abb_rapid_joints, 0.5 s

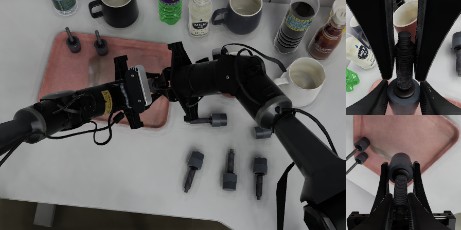R joints 32 110 -86 33 44 76, 358 34 178, 19 59 -78, -84 -32 -45, 13. L joints -24 100 -48 59 -24 -10, 375 52 133, 54 -64 -54, -84 -33 -44, 32. Camera 21 -26 950, 34 4 -94, 12 -99 0
T_ROB_R: MoveAbsJ [32.3,110.0,-85.7,32.5,43.7,76.2], vmax, fine, tool0;
T_ROB_R: g_MoveTo 13.3;
T_ROB_L: MoveAbsJ [-23.9,100.0,-48.5,59.2,-23.8,-10.2], vmax, fine, tool0;
T_ROB_L: g_MoveTo 31.9;

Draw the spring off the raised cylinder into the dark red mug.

T_ROB_R: MoveAbsJ [27.3,101.5,-89.1,14.9,55.3,82.2], vmax, fine, tool0;
T_ROB_R: g_MoveTo 0.0;
T_ROB_L: MoveAbsJ [-22.7,101.6,-47.9,51.8,-25.9,-7.9], vmax, fine, tool0;
T_ROB_L: g_MoveTo 17.5;
